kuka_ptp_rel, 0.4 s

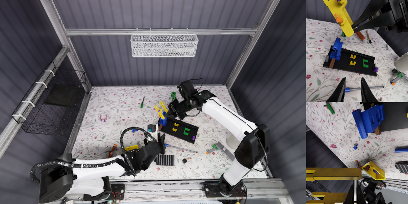R joints 30 98 90 -53 -28 81, 323 -23 213, 14 62 -77, -65 -53 -55, 7. L joints -69 70 32 15 -37 -35, 220 11 178, 82 -47 -32, -37 -87 33, 25. Camera -123 62 872, 63 -1 -78, -2 -100 0

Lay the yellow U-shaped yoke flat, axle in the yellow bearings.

R: PTP_REL {A1 2.61, A2 -8.61, A3 -11.49, A4 0.22, A5 4.85, A6 -4.83}
R: GRIP(0.0)
L: PTP_REL {A1 -2.89, A2 2.41, A3 -0.77, A4 -0.49, A5 -1.26, A6 6.00}
L: GRIP(25.1)
